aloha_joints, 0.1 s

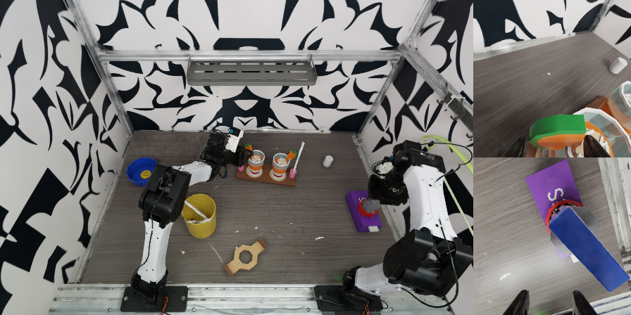R joints -22 82 80 -79 0 0, 250 -403 190, 16 -6 -98, -36 -93 0, 35. L joints -24 124 81 21 27 -9, 515 5 117, 57 -73 -37, -66 -68 31, 45. Camera -151 59 883, 64 -1 -77, -1 -100 1
[-0.420, 2.158, 1.407, 0.369, 0.479, -0.149, 0.50, -0.383, 1.433, 1.400, -1.379, -0.002, -0.005, 0.39]

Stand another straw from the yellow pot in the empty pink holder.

[-0.383, 2.018, 1.299, 0.246, 0.516, -0.026, 0.51, -0.383, 1.433, 1.400, -1.379, -0.002, -0.005, 0.39]
